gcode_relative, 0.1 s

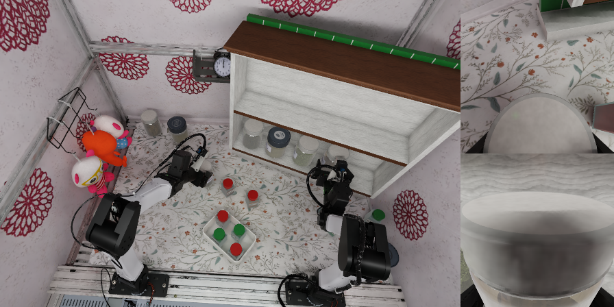R 432 -385 174, 98 -18 -6, -18 -98 1, 93. L 429 124 94, 62 -41 -67, -55 -84 0, 80. Camera -91 -3 982, 57 2 -82, 5 -100 1

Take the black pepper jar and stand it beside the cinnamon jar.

T1 G91 G1 X-13.1 Y2.6 Z-0.4 A0.0 B0.0 C0.0 S93.1
T2 G91 G1 X-1.4 Y0.1 Z7.0 A0.0 B0.0 C0.0 S66.0
